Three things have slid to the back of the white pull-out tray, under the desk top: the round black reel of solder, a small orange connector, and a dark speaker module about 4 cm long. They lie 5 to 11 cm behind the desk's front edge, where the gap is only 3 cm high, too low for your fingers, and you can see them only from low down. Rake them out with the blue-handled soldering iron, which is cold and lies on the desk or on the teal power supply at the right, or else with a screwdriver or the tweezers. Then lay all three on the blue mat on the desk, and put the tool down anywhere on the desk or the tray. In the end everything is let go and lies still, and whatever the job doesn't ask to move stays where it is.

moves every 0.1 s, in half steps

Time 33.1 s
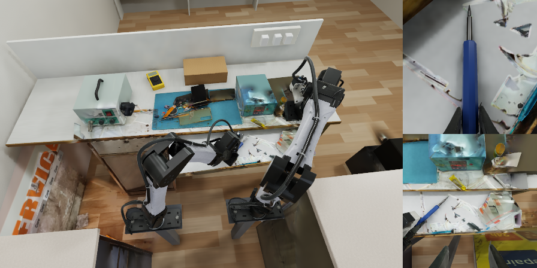C556 R583659376496586550600502506041 L535725371540581543574499432018

L496496500506496498490
L496496498504496500490
L496498498
L498494500
L498494500
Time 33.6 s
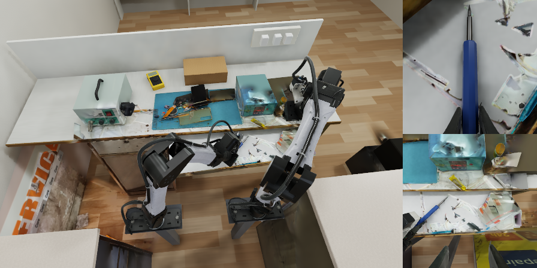C556 R583659376496586550600502506041 L535726371539581544574500433018

L500494500
L500492500
L500494502
L500494502
L500494502
L500494502
L500494502
L500494500
L500494502
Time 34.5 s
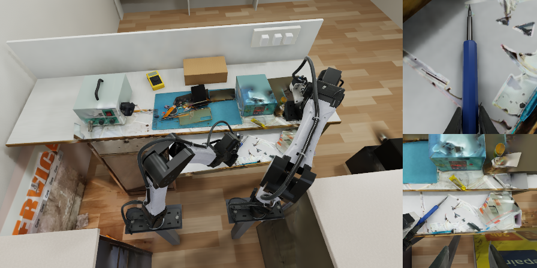C556 R583659376496586550600502506041 L535726371539581544575501434018

L500494502
L502494502
L502494500
L502494500
hold
hold
